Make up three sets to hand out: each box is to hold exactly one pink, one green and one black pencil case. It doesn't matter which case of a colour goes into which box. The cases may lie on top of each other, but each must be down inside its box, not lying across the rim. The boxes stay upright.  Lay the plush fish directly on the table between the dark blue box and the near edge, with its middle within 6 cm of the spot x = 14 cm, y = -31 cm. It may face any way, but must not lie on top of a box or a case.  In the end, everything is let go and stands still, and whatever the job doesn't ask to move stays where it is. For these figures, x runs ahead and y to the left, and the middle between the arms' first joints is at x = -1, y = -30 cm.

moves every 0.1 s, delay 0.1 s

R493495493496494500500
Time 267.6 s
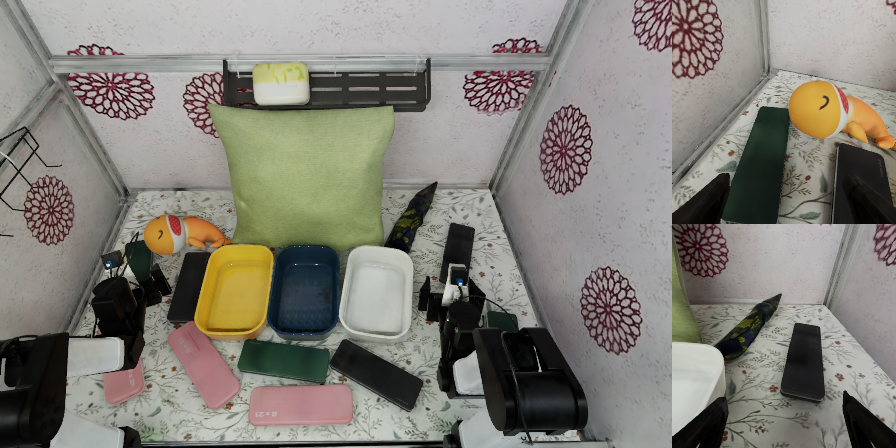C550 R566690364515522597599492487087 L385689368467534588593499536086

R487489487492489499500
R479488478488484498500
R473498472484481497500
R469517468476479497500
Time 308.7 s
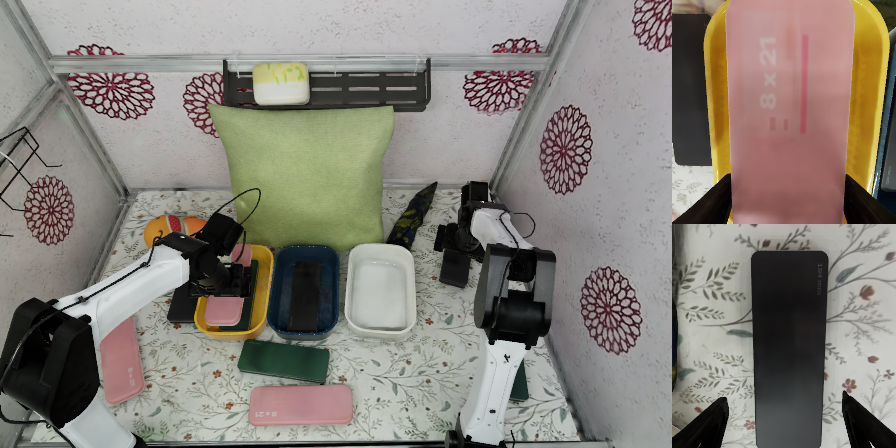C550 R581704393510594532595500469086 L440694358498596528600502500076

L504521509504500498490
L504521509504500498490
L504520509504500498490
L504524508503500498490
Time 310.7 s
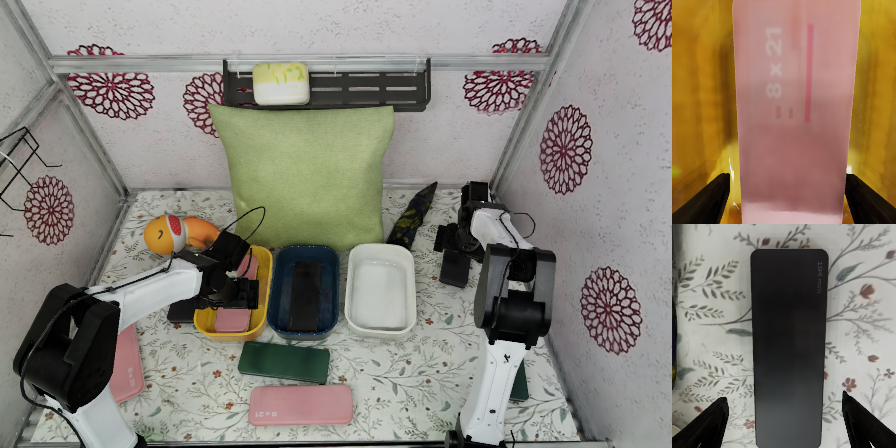C550 R581704393510594532595500469086 L440705360497595530600503501086

L478456488502494498500
L467470482500492499500
L461480479499491499500
L460487476499492499500
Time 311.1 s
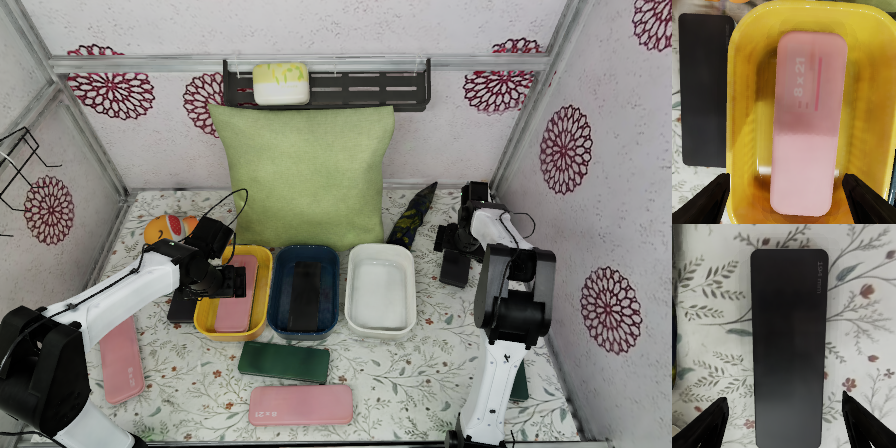C550 R581704393510594532595500469086 L432692357496595532600501509086

L460490477500492499500
L462491478500493499500
L463493480501494499500
L464495480501496498500
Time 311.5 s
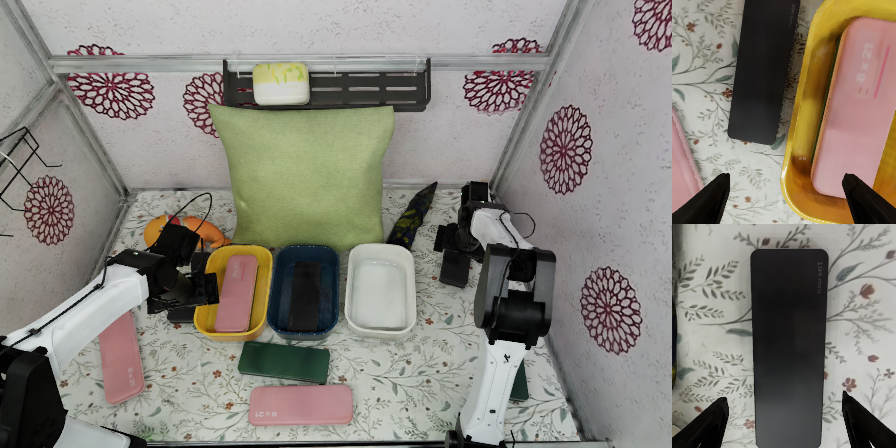C550 R581704393510594532595500469086 L418690350492595530598502521086

L465499479501496498500
L466501481501497498500
L468503482501497498500
L468505484502497498500
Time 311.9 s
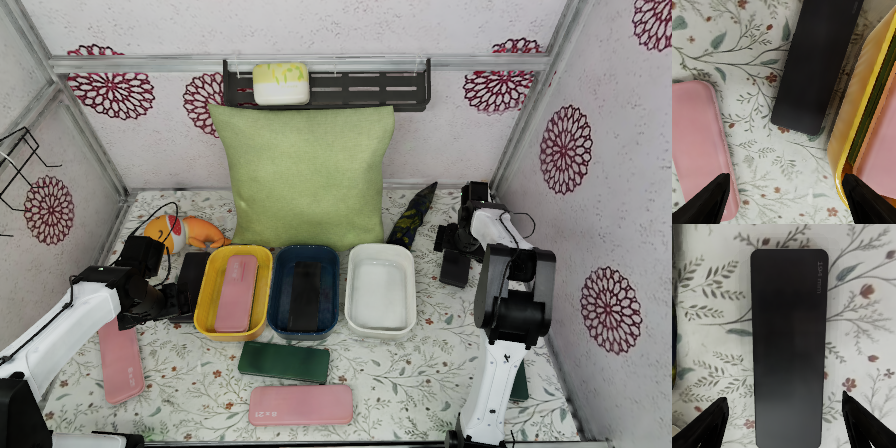C550 R581704393510594532595500469086 L404693342489595528595502530086

L469507486503497498500
L469508488504497499500
L472508491505498499500
L474507493505499499500
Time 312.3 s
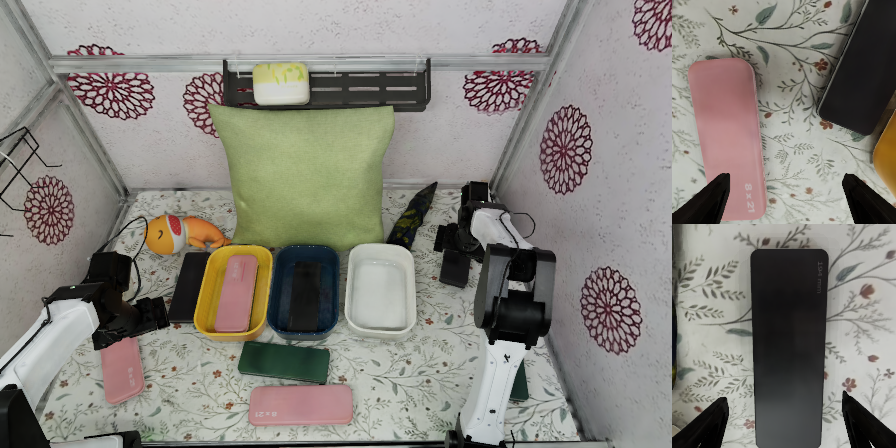C550 R581704393510594532595500469086 L393698335487596525592503539086

L479505496506500499500
L482503499506501499500
L486501501506502500500
L488500502506502500500
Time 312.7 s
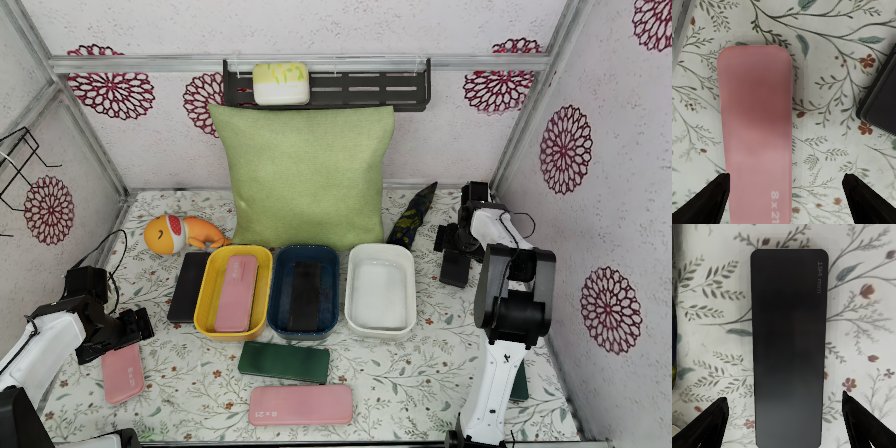C550 R581704393510594532595500469086 L386701331486596524590502543086

L491499502506502500500
L492498503505502500500
L493497504505502500500
L494497504505502500500
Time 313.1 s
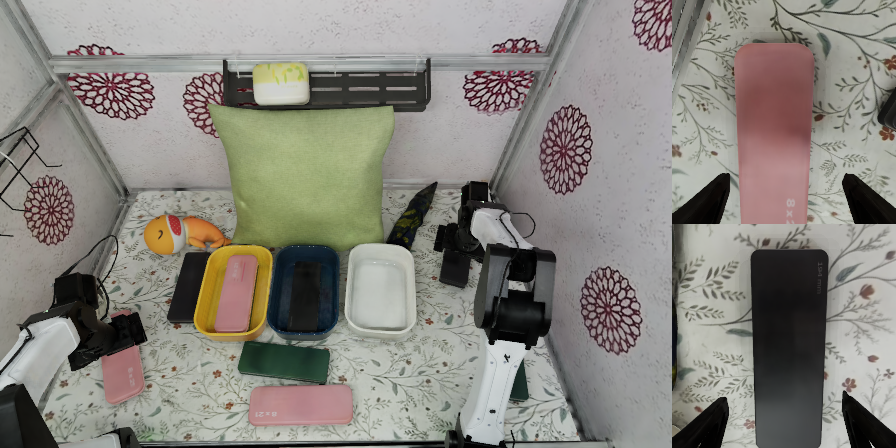C550 R581704393510594532595500469086 L382703330484596525589503545086

L494498503505501499500
L495499502504501499500
L495498502504501499500
L495499502504502499500
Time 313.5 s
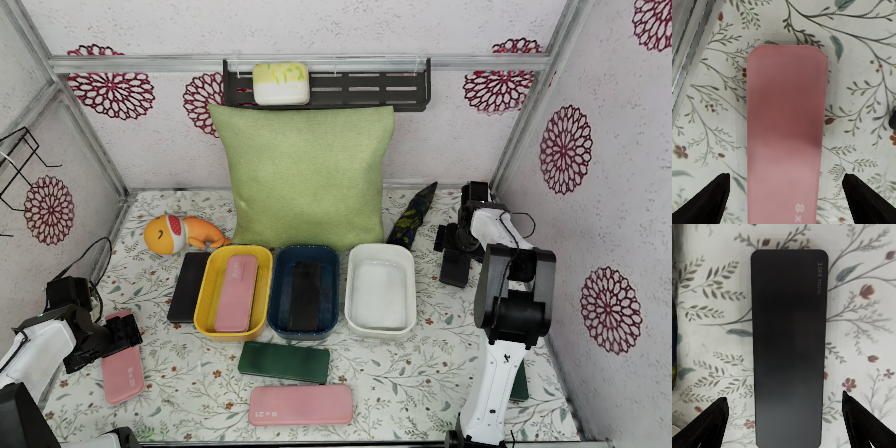C550 R581704393510594532595500469086 L379704329484595525588502547086

L497498503504502499500
L499497504504503500500
L501496506504503500500
L502496506504503499500
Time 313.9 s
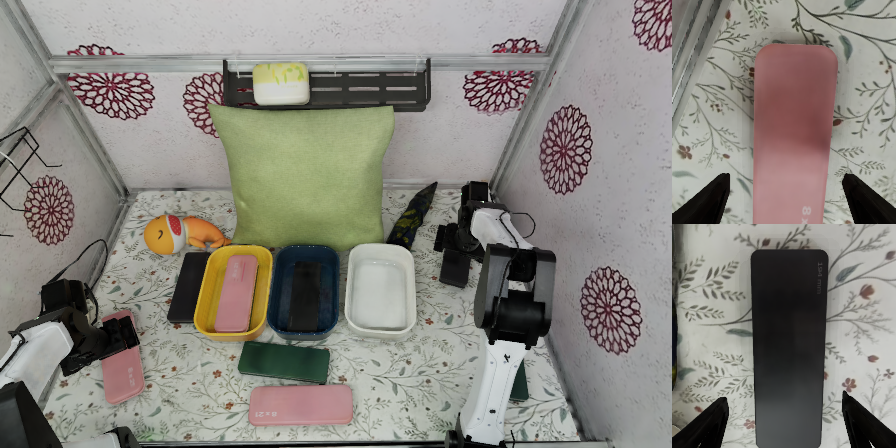C550 R581704393510594532595500469086 L378704328484595525588502548086

L502496506504503499500
L502496505503503499500
L501496504503502500500
L500497503
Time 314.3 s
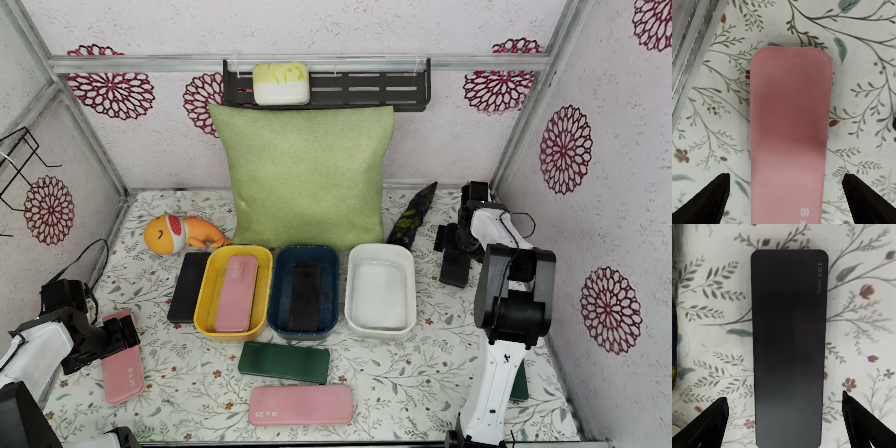C550 R581704393510594532595500469086 L379704329485595527589501546086

L500497502
hold
hold
hold
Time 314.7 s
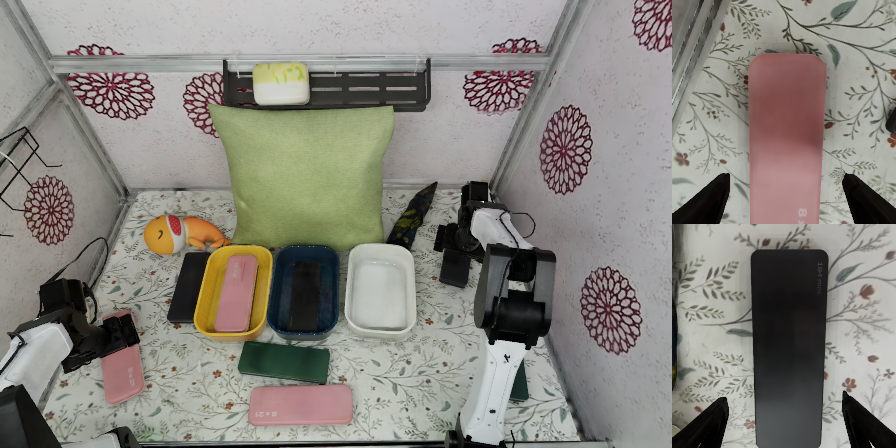C550 R581704393510594532595500469086 L379703330485595529589500545086

hold
R501507499500501499500 L499508500
R503515499 L498515501500501501500
R503520498 L498519501
R503524496 L498519502
R502525496 L498515503
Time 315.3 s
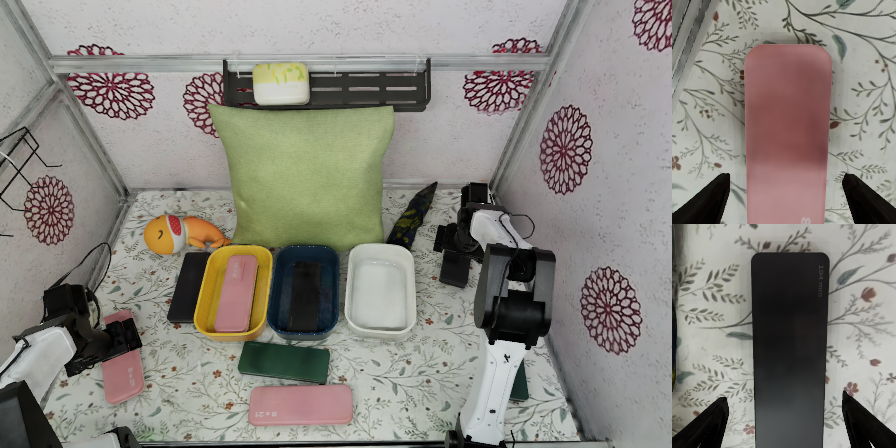C550 R581706394510594533595501469086 L379708329485595529589501545086

R502524497 L497513504
R502524497 L497511503
R502525496497501499500 L498511502
R502524495497501499500 L499510501
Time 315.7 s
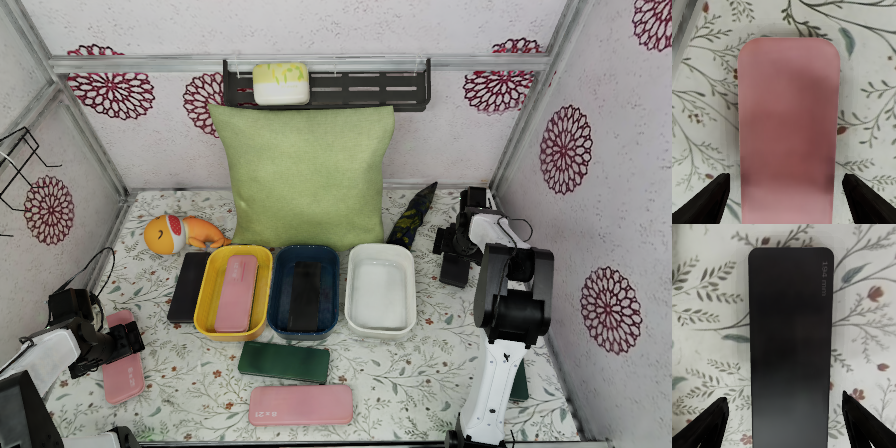C550 R581708394510593534595501469086 L378711329485594530590501545086

R502523494497501499500 L499510501
R502523494497501499500 L499510501
R502523494497501499500 L499510501
R502522494497501499500 L499508501
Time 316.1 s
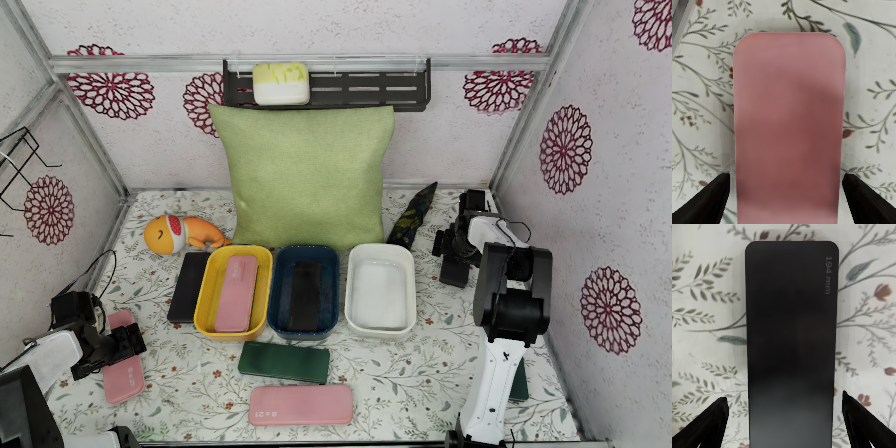C550 R581710394510593535595501469086 L378713329484594530590501545086

R502520493496501499500 L499506501
R502517493496501499500 L499504500
R502516494497501499500 L500504499
R502516494497501499500 L500504499
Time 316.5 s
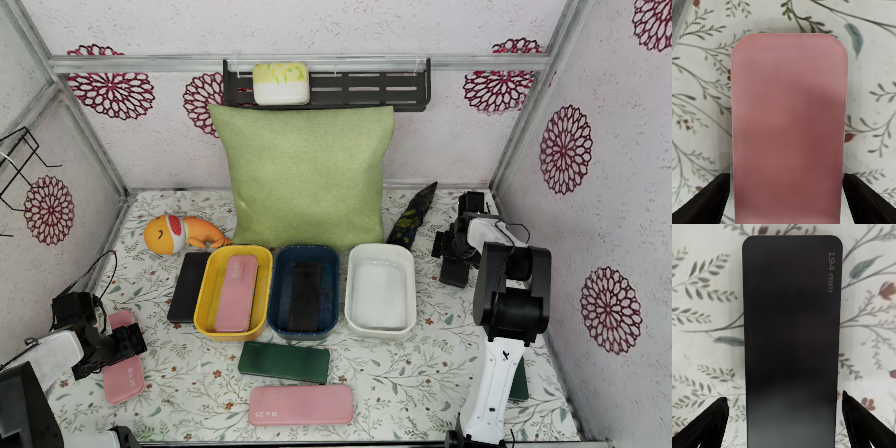C550 R581711394510593535595501469086 L378714330484594530590501545086

R502516494497501499500 L500504498
R502514493496501499500 L500504499
R501509495 L500502499
R501503498
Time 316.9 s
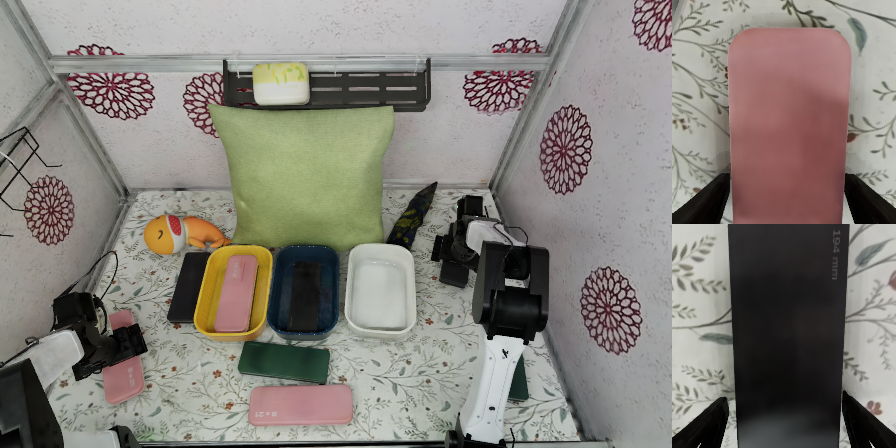C550 R582714393511594532595499468086 L378715330485594529590501544086

hold
hold
hold
R499500499500500501460 L500500500500500500460
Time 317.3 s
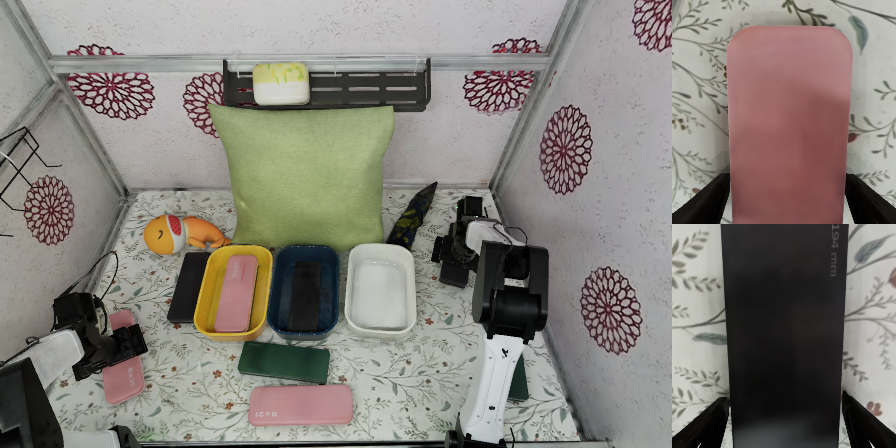C550 R582715393512594532595499468086 L378715330485594529590501544086

R499501499500500501460 L500500500500500500460
R499500499500500501460 L500500500500500500460
R499500499500500501460 L500500500500500500460
R499498499500500501460 L500498500500500500460
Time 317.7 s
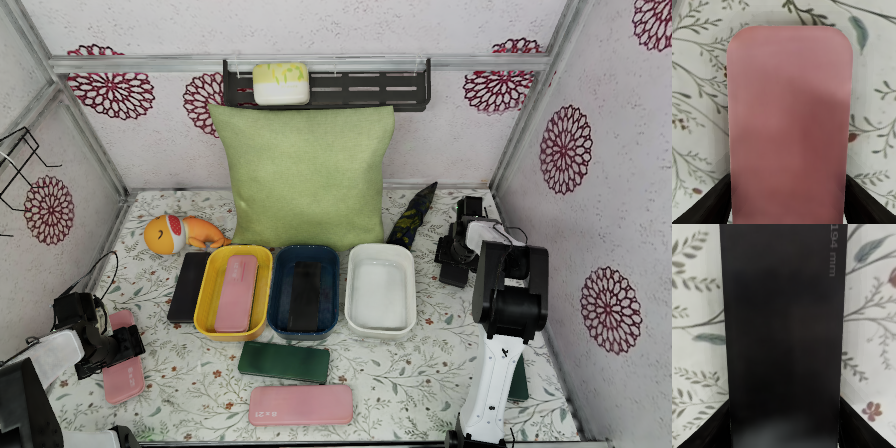C550 R582715393512594532595499468070 L378715330485594529590501544076

R499497499 L500497500
R499486499 L500486500
R499475499 L500475500
R499458499 L500457501
R499440501 L499444504
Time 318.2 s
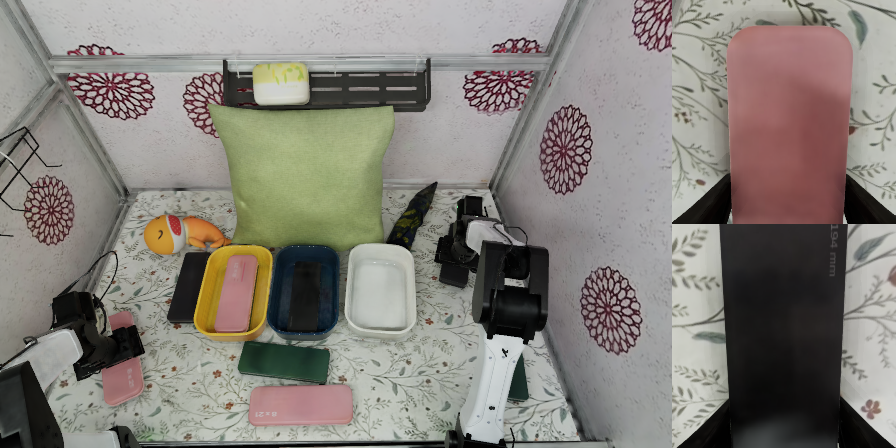C550 R582714392512595530595498468070 L379712329485595528590501544076

R499428503503499500490 L499438503
R500419505505499500490 L502441498
R500427502505499500490 L504453493497500499490
R499439499503500500490 L505462491497500498490
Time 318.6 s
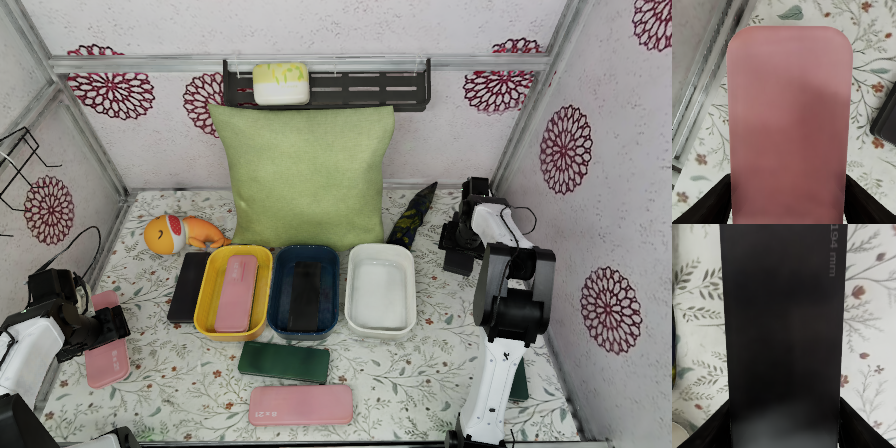C550 R582699394512595529595498468070 L377694332483593532589501545076

R499459495 L505476492497500498490
R499472495 L504485494
R499479497 L503490496
R500479500504499500490 L502491499
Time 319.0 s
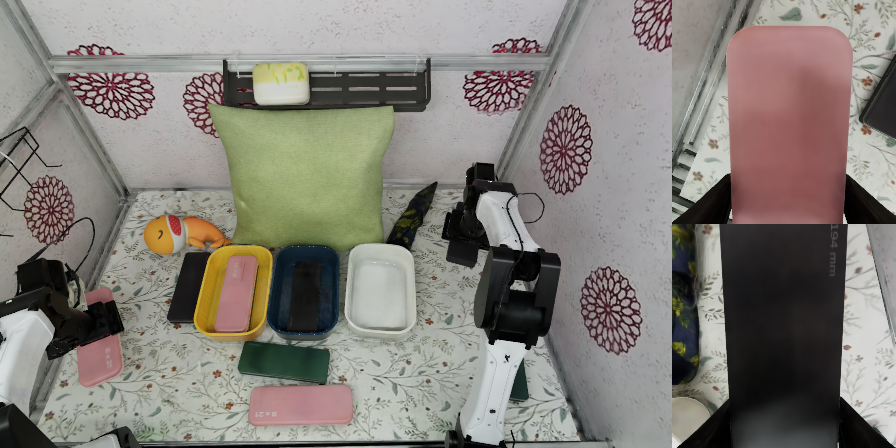C550 R582692392511596527595498468070 L378689329485595527589501545076

R500478503505499500490 L500490502
R500478504506499500490 L500489503503500501490
R501478504506499499490 L500489503503500501490
R501480504505499499490 L500492503
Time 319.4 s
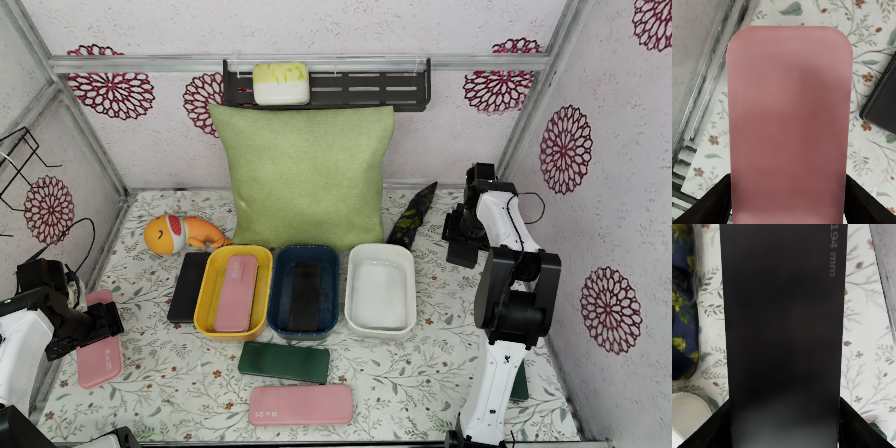C550 R581690392511595528595499468070 L378687329485595528589501545076

R502487504504500499490 L500496502
R501496502
R501504499
R501505499
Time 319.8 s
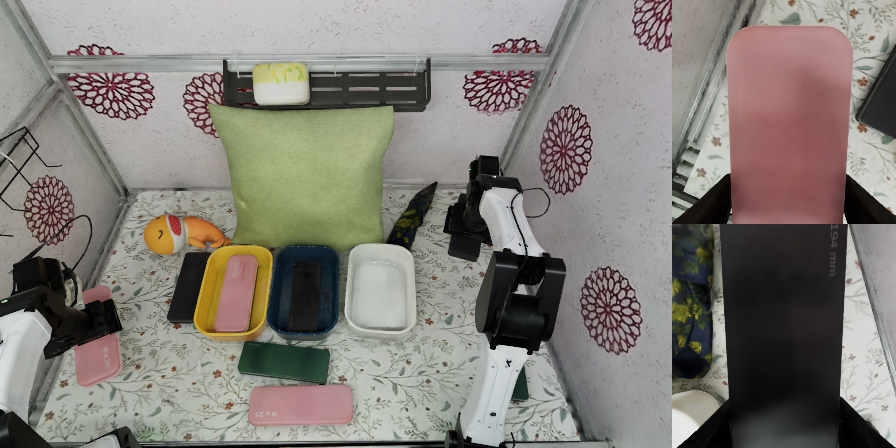C550 R582685393512594533595499468070 L378686330484594529590501545076

R501505499
R501505499
R500505499
R500505499
R500504500
R500502501
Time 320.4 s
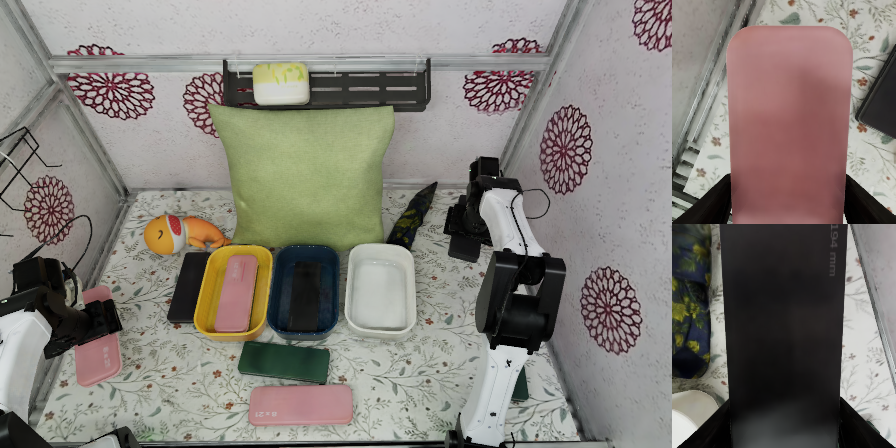C550 R582686393511594532595499468070 L378686330484594529590501545076

hold
hold
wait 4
R490502494499498500490 L512500504
R479502488499497500490 L524500508
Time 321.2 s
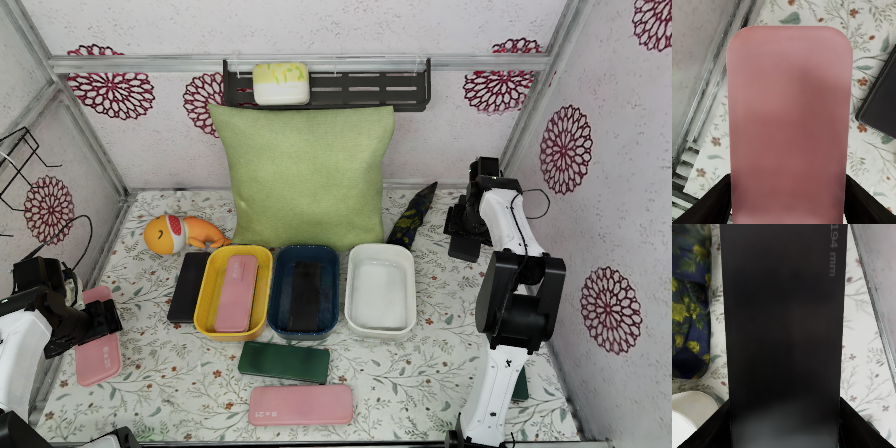C550 R582686393512594532595499468070 L378686330485595529589501545076

R472502483499496500490 L534500512
R468493483501496500490 L536500511500497501490
R467486487504496500490 L534500510499496501490
R470485488504498500490 L533501510499496501490
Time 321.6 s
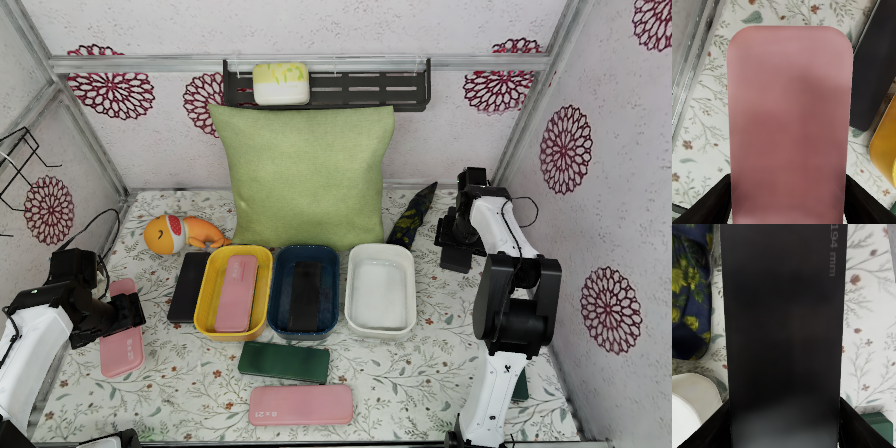C550 R573690387509595529596499473070 L393686335488594531592499539076

R471489486503498500490 L532501510499497501490
R471493485 L533501509499498502490
R471495484502498500490 L533500510499499502490
R471494485 L533500510499500502490
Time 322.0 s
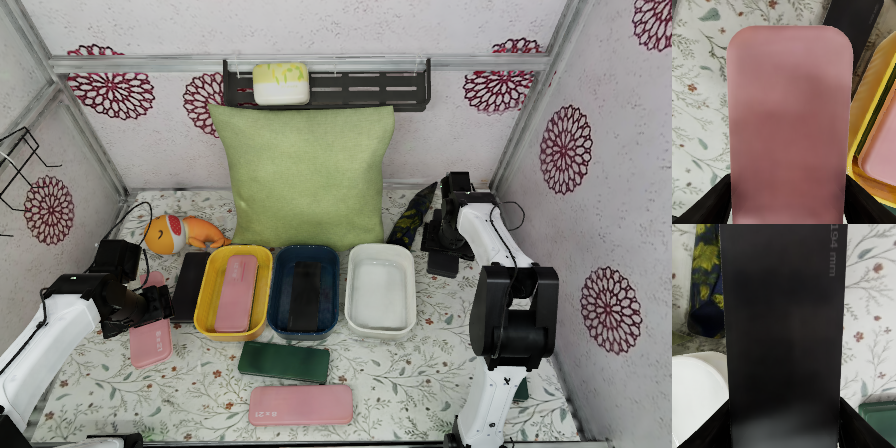C550 R564689382508595530597499477070 L406686340490595530594499535076

R472492485502499500490 L532500510499500502490
R472492485502499500490 L532500510499501502490
R472493484502498500490 L532500510500501503490
R472494483 L532500510500501503490
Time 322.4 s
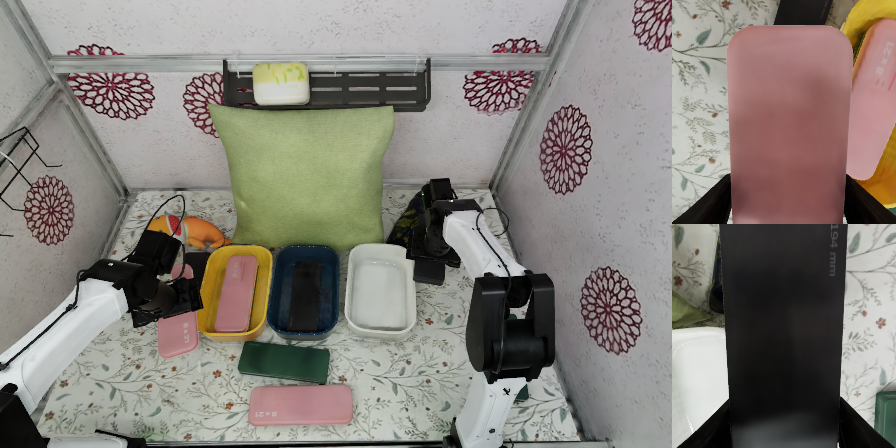C550 R555688377507595530598499481070 L419686345493595531596498529076

R472494484502499500490 L532501511500501503490
R472494484502499500490 L532501512500501503490
R474495484501499500490 L531501512500502503490
R475495484501499500490 L532501512500502503490
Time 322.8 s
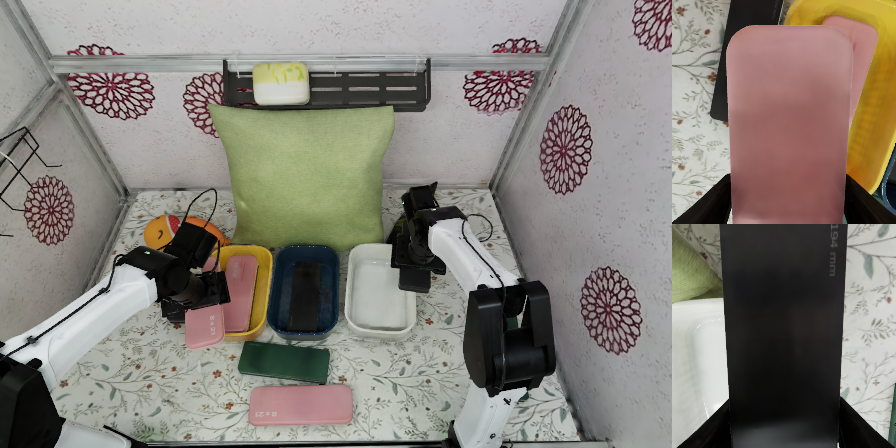C550 R547688373505595530599499485070 L431686349494595531597498524076

R477495485 L532501511500503503490
R480496485501500500490 L532501511499503503490
R483496486 L532502511499503504490
R486496487501501500490 L532502511499503504490
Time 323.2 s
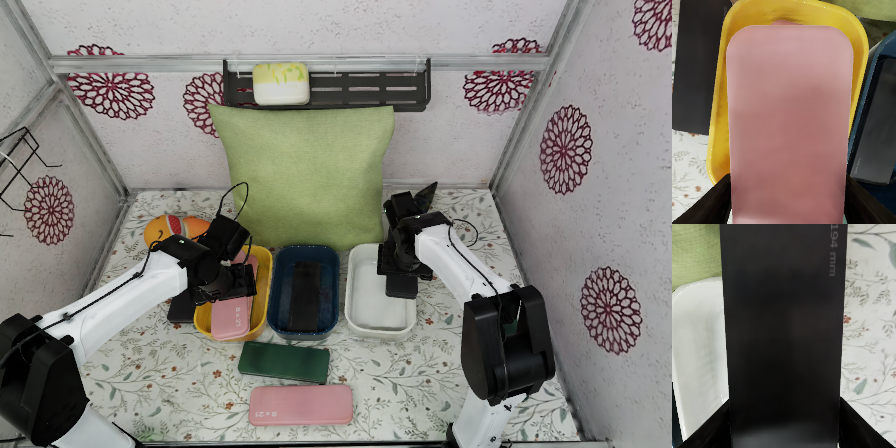C550 R538688368504595531599500488070 L446686355498595532599497517076

R488496489 L531503510499503504490
R489496490501500500490 L531503509499503504490
R490496491 L530503510499503505490
R491496491 L531504510499504505490
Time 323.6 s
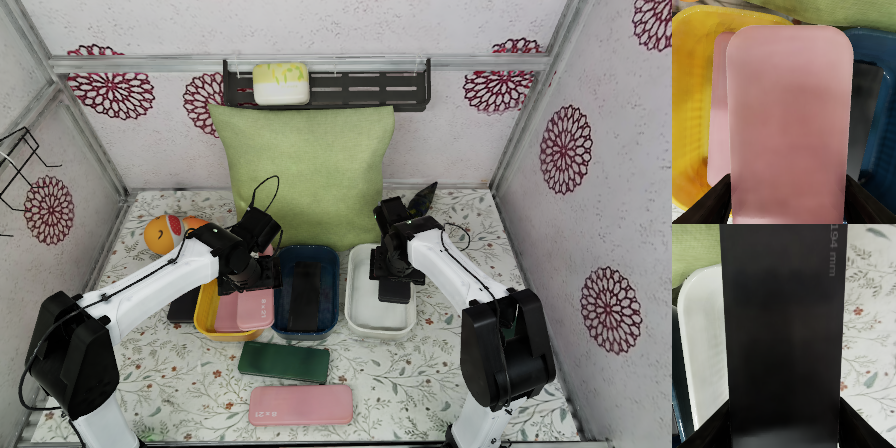C550 R534689366503595530599500490070 L460685360500595532599496510076

R492496492 L528504509499504505490
R493495492 L524505507499503505490
R494495493501501499490 L518504505499502505490
R494495493 L515504504499502505490
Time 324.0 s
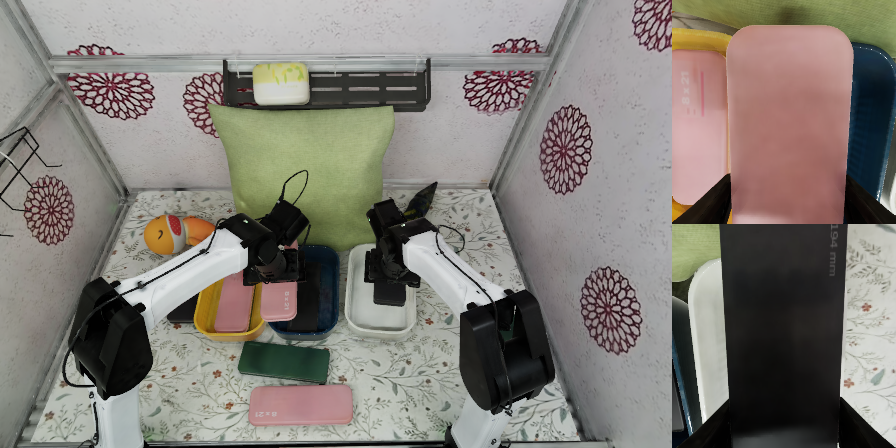C550 R532688365503595531600500490070 L472685364502595532600496505076

R495496492 L511505503499502505490
R495496492500500499490 L508506502499501505490
R496496492 L505506501499501506490
R496496492 L504506500499501506490
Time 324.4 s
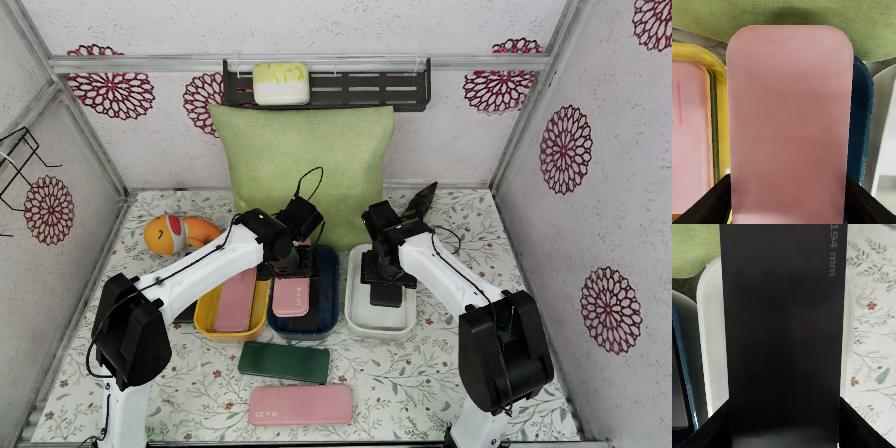C550 R530688364503595531600500491070 L477685366503595532600496502076

R496496491 L503506500499501505490
R495496491 L501506500499501505490
R497496491 L501506500499501505490
R500496492 L501506500499501505490
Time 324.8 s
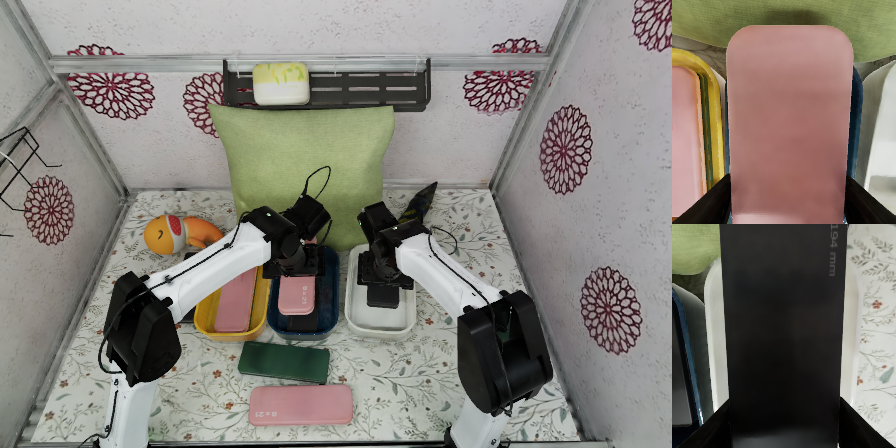C550 R528688363502595531600500492070 L480685367503595532600496501076

R502496493 L503506500499501505490
R502496493 L503506500499501505490
R502497493 L500507499499501505490
R502497493 L496507497499500505490
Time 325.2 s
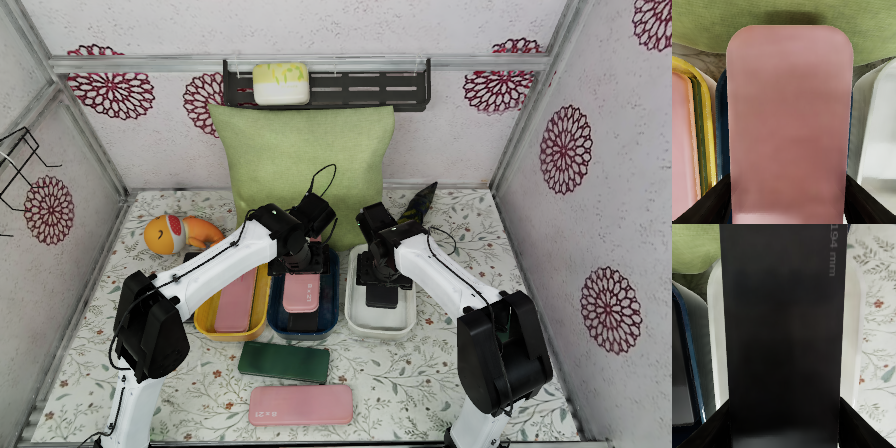C550 R528688363502595531600500491070 L483685368504595532600496500076

R502497494 L494507497499500505490
R501498496 L494507497499500505490
R501500498 L494507497499500505490
L494507497499500505490
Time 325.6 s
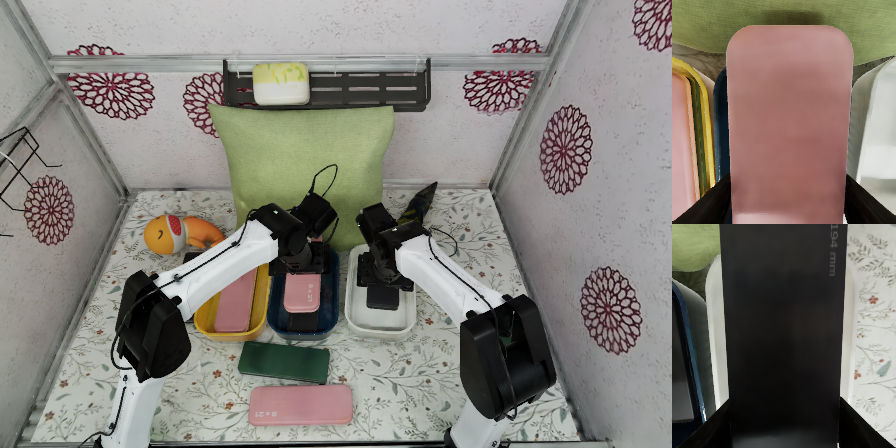C550 R528687362503595531600500490070 L483685368504595532600496500076

L495506498499500505490
L496505498499500504490
L497503499
hold
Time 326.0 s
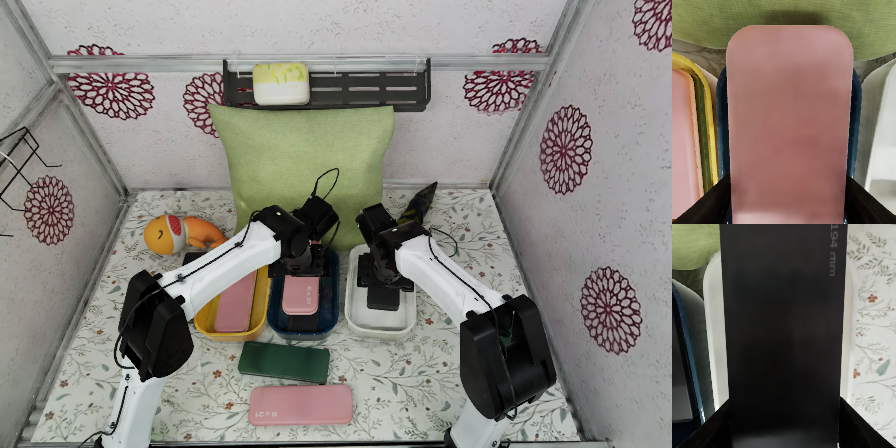C550 R528687361504595531600499490070 L482687367500595531600500500076

L500498501
L501498501
L501498501
L501498501
hold
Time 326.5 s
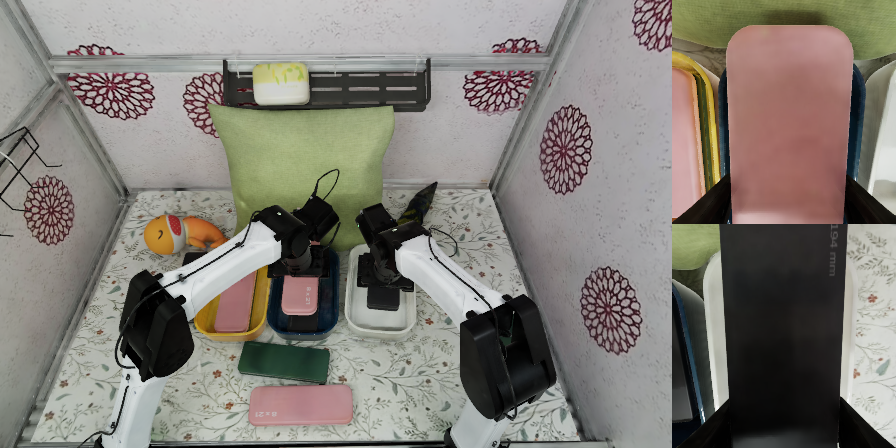C550 R528687361504595531600499490070 L481687368499595531600501500076

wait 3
R499506499501499501490 L499505498501501499490
R498511498502498501490 L499510495
R498519499 L498518494
R497522503503499501490 L500515496
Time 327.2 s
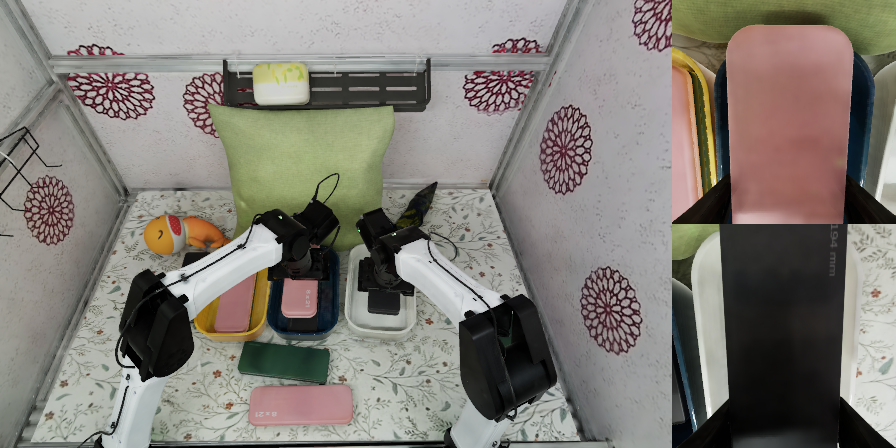C550 R529691360504595529600498490070 L481691367498596529600502500076

R496524507504499502490 L503511501504501496490
R495527509504499502490 L504510502504501495490
R495530509504499502490 L503511502504501496490
R495533509503499501490 L503511503504500496490
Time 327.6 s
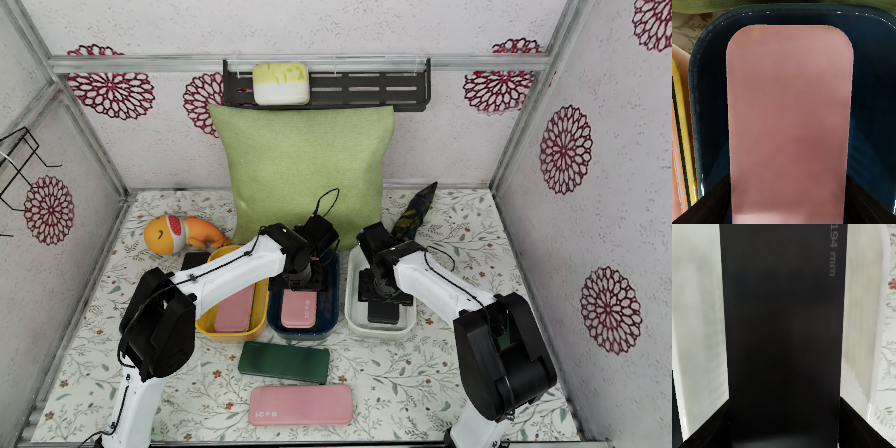C550 R529700359503595531600499491070 L480701365497596528600503499076

R496537508 L503511503504500496490
R496537508 L503514502503500496490
R497532508 L502515502503500497490
R496526509 L502515502503500497490
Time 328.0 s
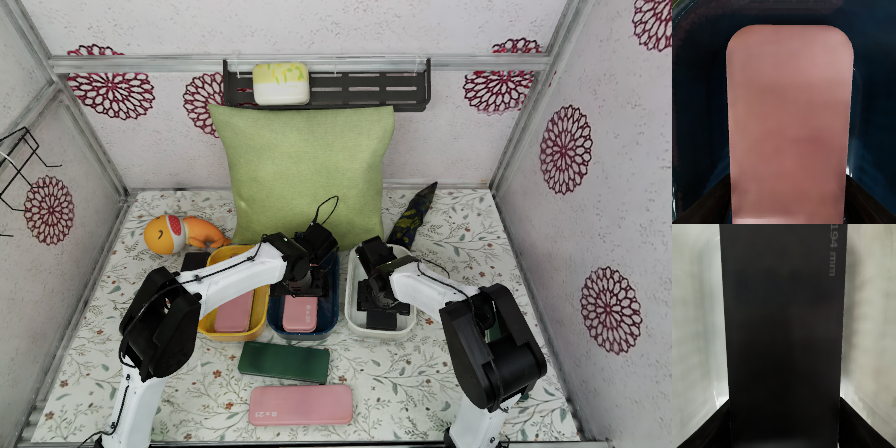C550 R529711358503595530600499491070 L481706366499595530600501499076

R496519509 L502514501502500498490
R497516508 L501514501
R498512506 L501511500
R499510504 L499510499
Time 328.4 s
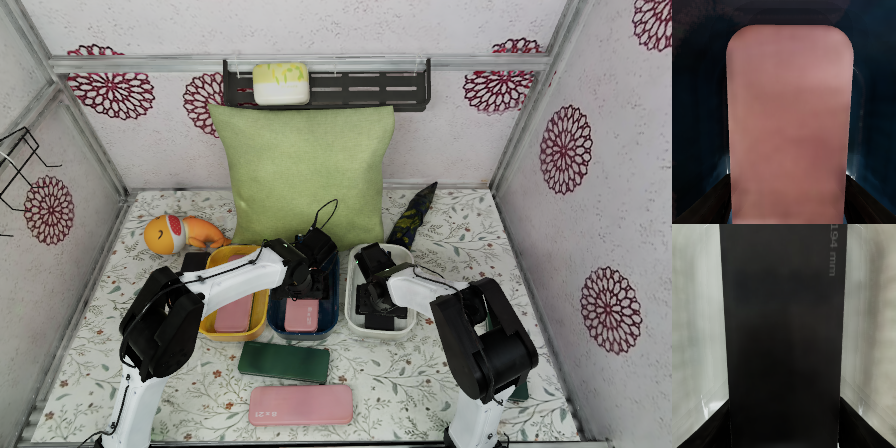C550 R528714360502594533600500492070 L481708367501595532600499499076

R500508502499500500517 L498508498500501500514
R500506501499500500517 L498507497499501501511
R500505501499500499516 L497505497499500501510
R500503500 L497503497
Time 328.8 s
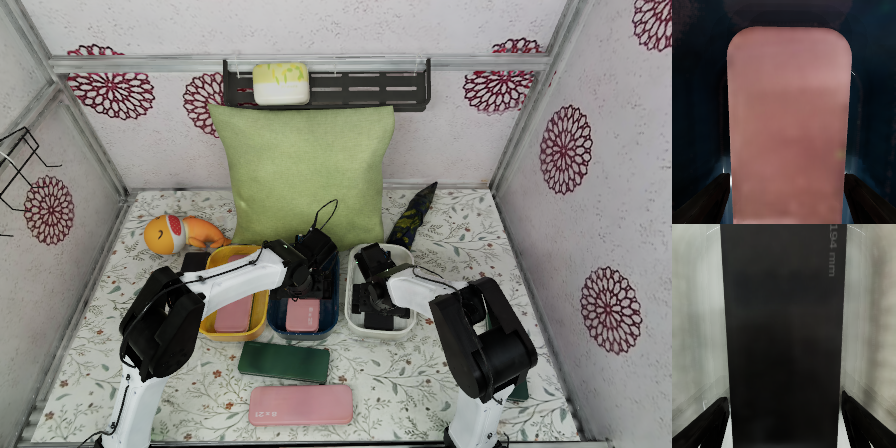C550 R528714361502594534600501492086 L482708367501595533600499499086

R500498501 L497497497
R500493501 L497491497
R500478501499499500500 L498475497
R499463502499497500500 L498460498
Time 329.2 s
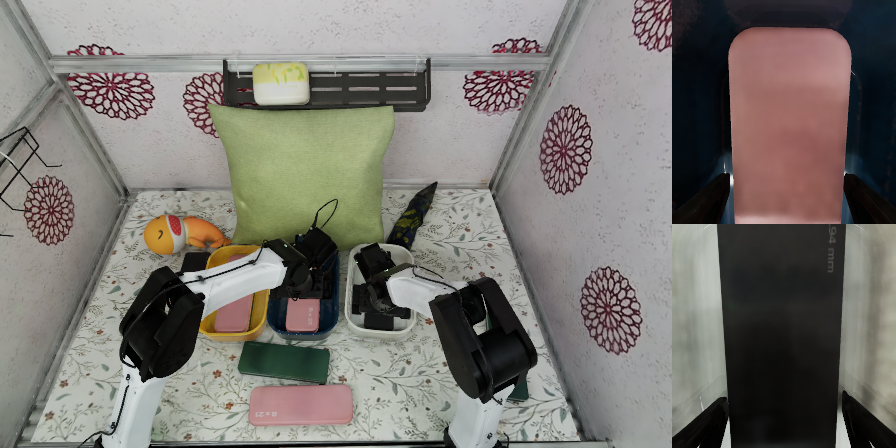C550 R528714360503595532600499492086 L482707367501595532600499499086

R499451503500489501500 L493453496
R499447502499482501500 L486450492501500500500
R495456492497476500500 L472459486
R493465484495475499500 L463467484501501501500
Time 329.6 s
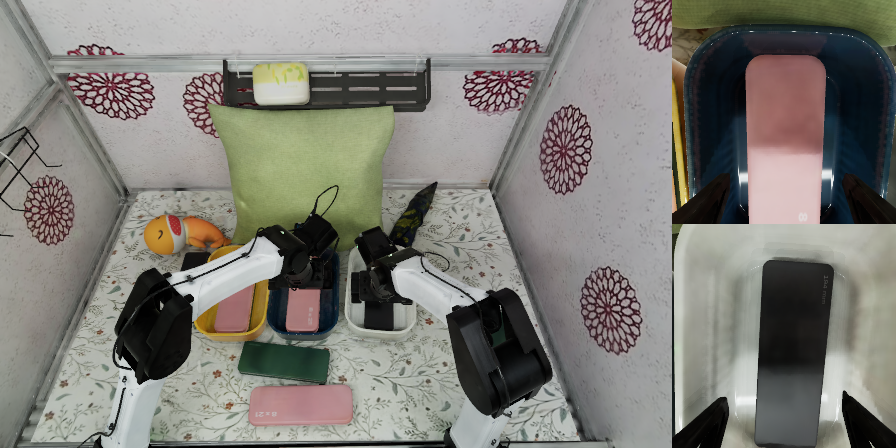C550 R526700362499594535600501502086 L481696367501594533600499499086

R486477474494474499500 L456477484502501501500
R479483469494473499500 L452486486
R474487466495473500500 L454490487
R471489465496473500500 L458490489503501499500
